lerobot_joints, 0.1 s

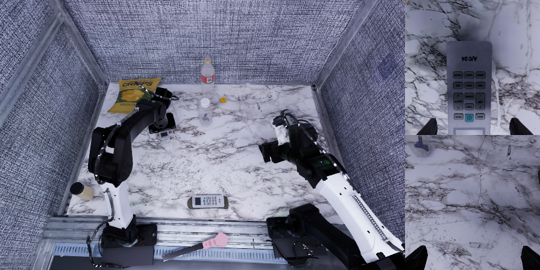R joints 14 50 41 -37 -2 -1, 265 -240 180, 68 18 -71, 25 -97 0, 92. L joints -18 118 89 -45 -9 -28, 436 189 66, 30 5 -95, 20 -98 1, 65. Camera -100 20 882, 51 0 -86, -5 -100 -3
{"right_j1.pos": 13.7, "right_j2.pos": 50.0, "right_j3.pos": 41.2, "right_j4.pos": -36.6, "right_j5.pos": -1.5, "right_j6.pos": -0.9, "right_grip.pos": 99, "left_j1.pos": -18.1, "left_j2.pos": 117.7, "left_j3.pos": 89.1, "left_j4.pos": -45.0, "left_j5.pos": -8.7, "left_j6.pos": -27.8, "left_grip.pos": 70}

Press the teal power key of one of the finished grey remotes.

{"right_j1.pos": 13.7, "right_j2.pos": 50.0, "right_j3.pos": 41.2, "right_j4.pos": -36.6, "right_j5.pos": -1.5, "right_j6.pos": -0.9, "right_grip.pos": 100, "left_j1.pos": -17.8, "left_j2.pos": 117.8, "left_j3.pos": 88.9, "left_j4.pos": -44.9, "left_j5.pos": -9.2, "left_j6.pos": -28.3, "left_grip.pos": 71}
